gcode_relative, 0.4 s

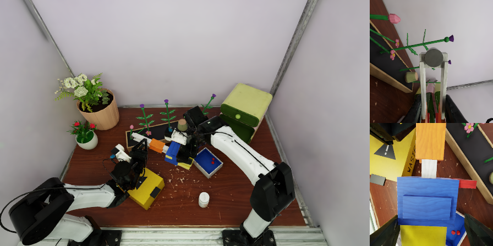R 298 -45 194, 13 46 -88, 96 -29 -1, 88. L 337 121 195, 98 -19 0, -4 -18 98, 30. Camera -113 -69 877, 64 2 -77, 0 -100 -2

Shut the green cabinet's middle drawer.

T1 G91 G1 X-7.3 Y-27.5 Z18.4 A-1.3 B-0.3 C-2.7 S88.6
T2 G91 G1 X3.5 Y0.5 Z10.2 A3.8 B-0.4 C-1.6 S0.0
